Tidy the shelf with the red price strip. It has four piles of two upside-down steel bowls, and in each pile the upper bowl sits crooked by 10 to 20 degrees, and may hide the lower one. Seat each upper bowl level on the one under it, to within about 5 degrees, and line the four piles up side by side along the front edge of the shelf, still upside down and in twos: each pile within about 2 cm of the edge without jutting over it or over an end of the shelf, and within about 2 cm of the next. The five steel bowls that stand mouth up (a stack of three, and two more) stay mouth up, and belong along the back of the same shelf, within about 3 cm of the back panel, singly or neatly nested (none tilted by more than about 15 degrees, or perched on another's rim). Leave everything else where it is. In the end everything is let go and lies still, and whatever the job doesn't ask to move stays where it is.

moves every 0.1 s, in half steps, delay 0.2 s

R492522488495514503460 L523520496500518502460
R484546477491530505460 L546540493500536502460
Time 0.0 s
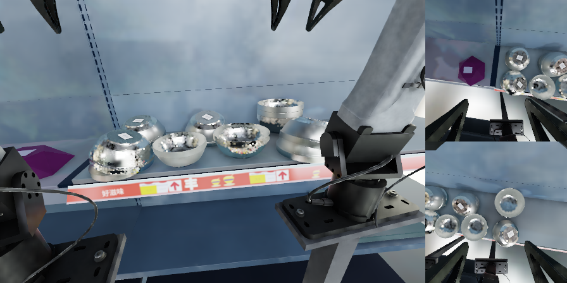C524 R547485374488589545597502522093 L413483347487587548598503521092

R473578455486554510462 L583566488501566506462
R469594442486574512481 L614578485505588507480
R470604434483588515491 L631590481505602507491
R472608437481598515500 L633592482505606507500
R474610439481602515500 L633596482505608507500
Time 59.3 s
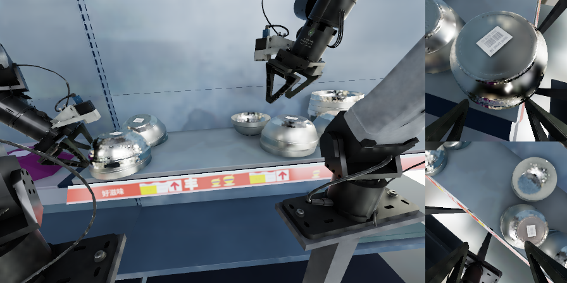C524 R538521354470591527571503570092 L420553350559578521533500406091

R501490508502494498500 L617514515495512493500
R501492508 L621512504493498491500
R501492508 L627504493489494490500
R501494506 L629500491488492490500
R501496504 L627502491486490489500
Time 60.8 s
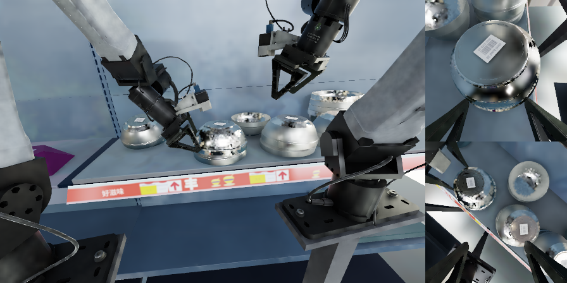C524 R540520356470591528568500573092 L489551362564576513516503401091

L534524504488492502500
L518526499489494502500
L511526496491496503500
L509526495493496503500
L509526493493498503500
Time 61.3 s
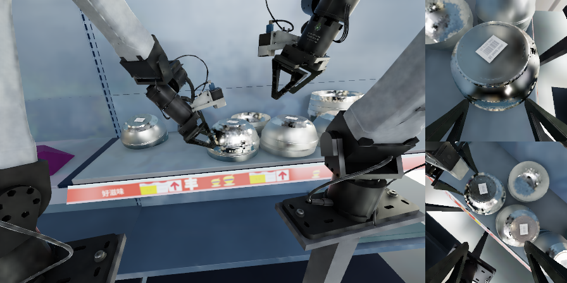C524 R540520356470591528568500573092 L495551364564576512519500402091

L507526493493498503500
L504524490493498503500
L504520490493500503500
L500514490493500503500
L500514490
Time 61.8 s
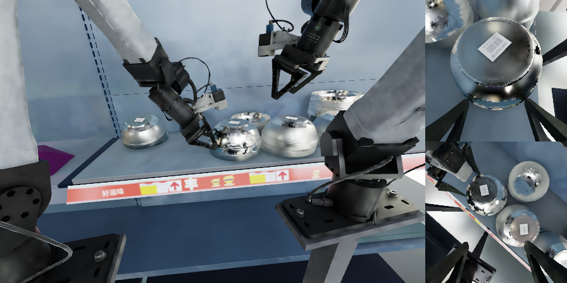C524 R540520356470591528568500573092 L496552365564576513520499402091

L498514489
L498514489
L498514486
L499514482
L500512478
L501514472
L501514472
L499514469494500501500
L497514469494500501500
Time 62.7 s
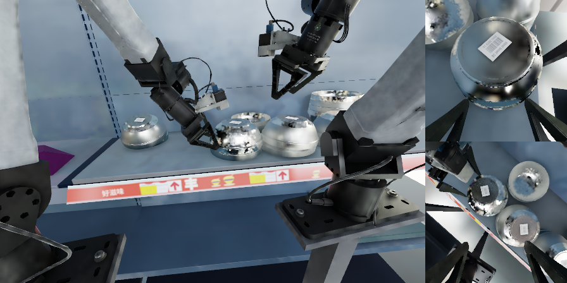C524 R540520356470591528568500573092 L497552365564576513521500402091

L497512469493502503500
L497512471493502503500
L495512471493502503500
L497512471493502503500
L495512471491502503500
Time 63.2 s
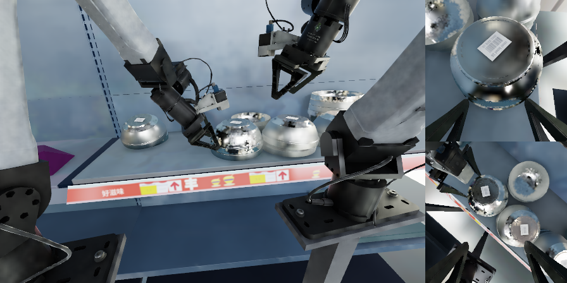C524 R540520356470591528568500573092 L498553365564576514521500402091

L495512471491502503500
L496512473494502501500
L490514484494498501500
L486516500494496501500
L486510524496524501500
L491496553502552498500
L505480582514580490500
L512474597526594480500
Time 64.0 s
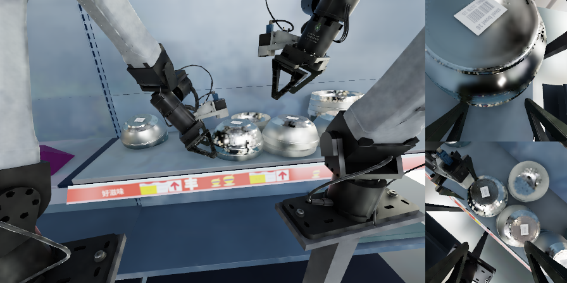C524 R540520356470591528568500573092 L495558361560580501517489402091

L520476585532584477500
L525478569537568474500
L521478542532544479500
L522476528525526482500
L518476515519514485500
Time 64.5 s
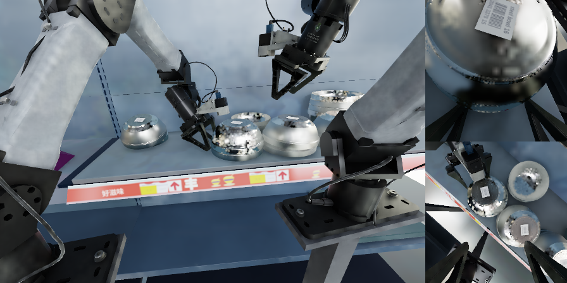C524 R540520356470591528568500573092 L496558371556578473473487405091

L516476511514508486500
L515476507512506488500
L514476502510506488500
L512472504510504488500
L511470508512504488500
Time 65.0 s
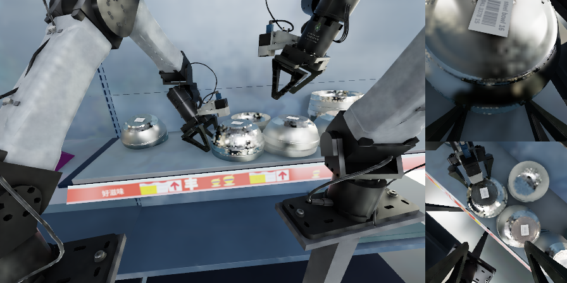C524 R540520356470591528568500573092 L497559371556578473466491406091

L511470510510504488500
L511470510510504489500
L512470510510504489500
L512470512512504488500
L510470512510504489500
L511470510508502489500
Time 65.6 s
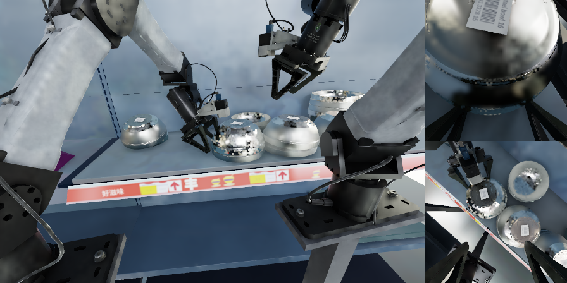C524 R540520356470591528569500573092 L497559370556578473466492406091

L507476509507500493500
L505484507505500495500
L501494506
L497502504
L497504504
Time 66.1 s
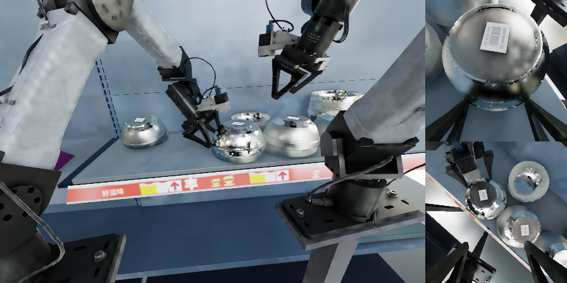C524 R540520356470591528569500573092 L499555371560576475464497407091

L497504504
L497504504
L497504504
L497504504
L497504504
L497504504
L498504502
L498504502
L498504502
L498504502
hold
L489496504
L478488509
L472466508
L467448505
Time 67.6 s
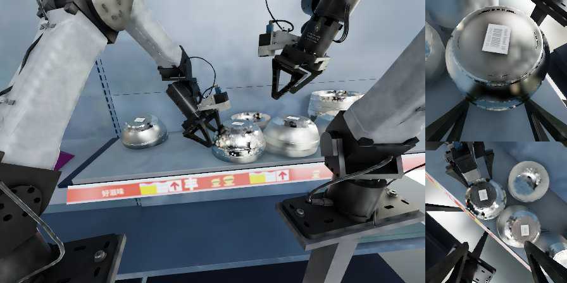C524 R540520356470591528569500573092 L499554372560576475464499407091

L446420517511488510460
L427392535521478520460
L396390552535460536460
L374406562543444548460
L356448561541434556460
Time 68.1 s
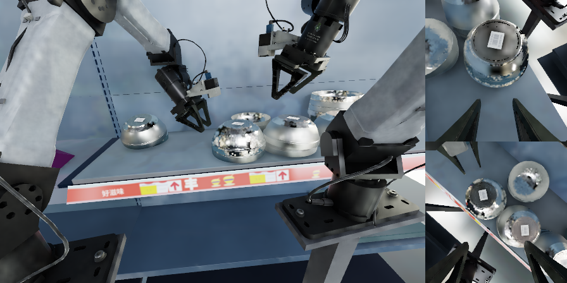C524 R540520356470591528569500573092 L490542375557580482469500405047

L340486548533426560478
L332510547528422563500
L326510544530418564500
L324502546534418562500
L320494543534418562500
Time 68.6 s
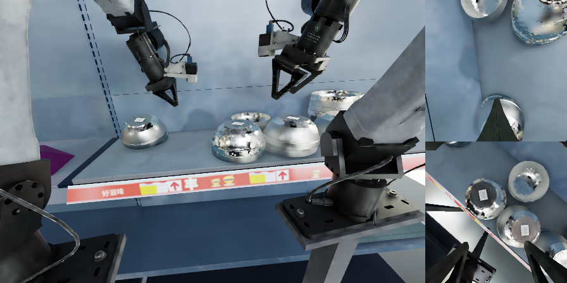C524 R540520356470591528569500573092 L465531390529591530503530405000

L345494529523436546500
L369496517509456532500
L413498502501474518500
L450500498500486512500
L478502498501492508500
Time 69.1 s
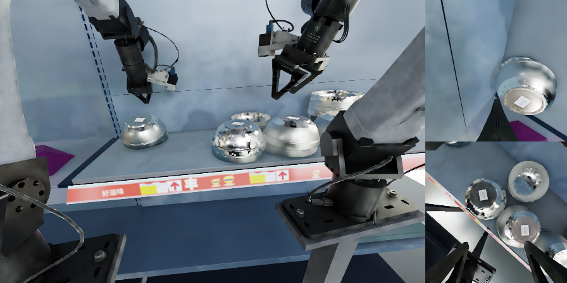C524 R540520356470591528569500573092 L438530400489586550525551418000

L484502499499494506500
L486502498499494506500
L486502498499494506500
L488504498499496504500
L492504499
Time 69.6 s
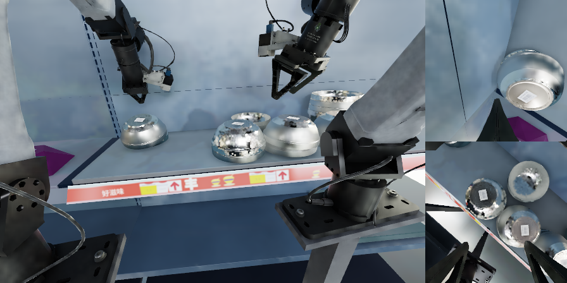C524 R540520356470591528569500573092 L436530400486585550526552419000

L494504499
L496504499
L498504500
L498504498
L500504498
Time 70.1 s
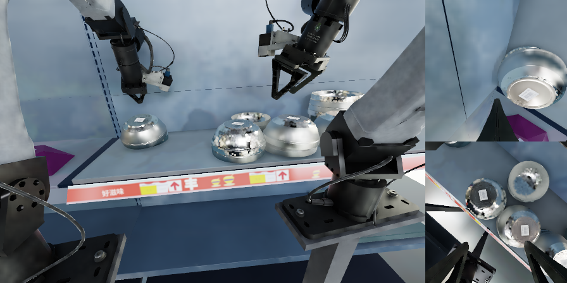C524 R540520356470591528569500573092 L434529400484585550526552419000

L500504498
L502504498
L502504498
L500504498
L500504498
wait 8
L488534520500498502500
L479568541500496500500
L481590529496496501500
L488588508494498501500
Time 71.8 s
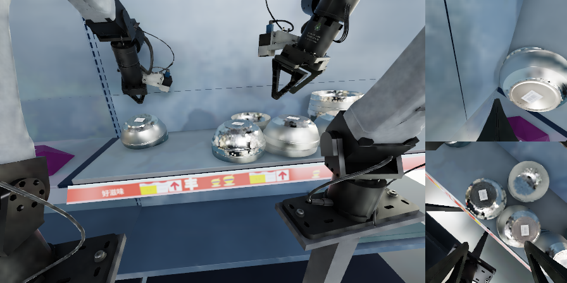C524 R540520356470591528569500573092 L434532402483584551527554420000

L499546496
L502518490
L509510469494500499500
L516506452494502499500
L527502425494502499500
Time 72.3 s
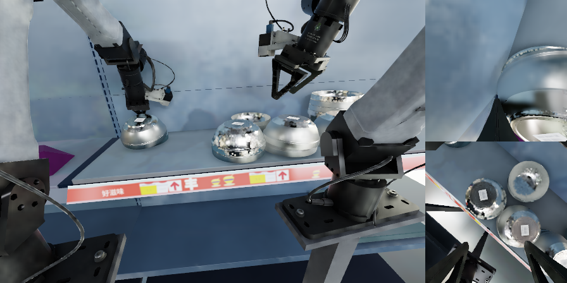C524 R540520356470591528569500573092 L431543406481584551528555421000

L535496413
L544496408
L548496409
L545494410
L544496408
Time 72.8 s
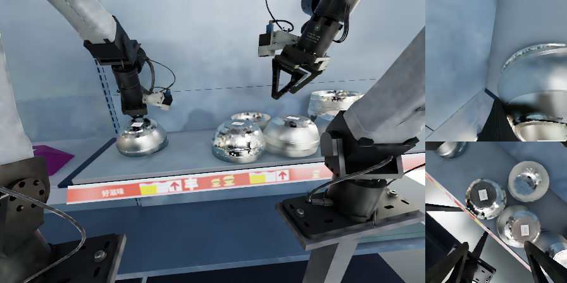C524 R540520356470591528569500573092 L434543391481585550529553421000

L542496408
L540496407
L536496415
L533496422
L527496438
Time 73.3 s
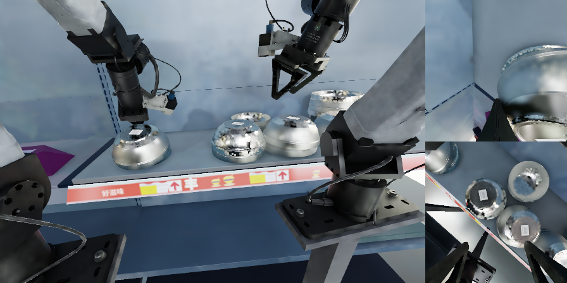C524 R540520356470591528569500573092 L441542373481584550528554420000

L523498447
L516498466
L510498479
L505484495
L501468506
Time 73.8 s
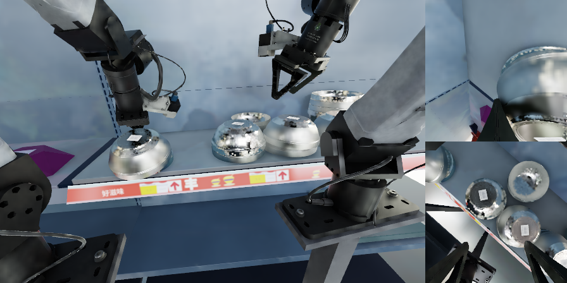C524 R540520356470591528569500573092 L445542364481584550529554421000

R467508503499486504500 L502436511
R434516505501472506500 L505410519
R383528507500448514500 L489418504499510471500
R350542501495434519500 L473438481491516444500
R331552494490426521500 L468456460485524422540
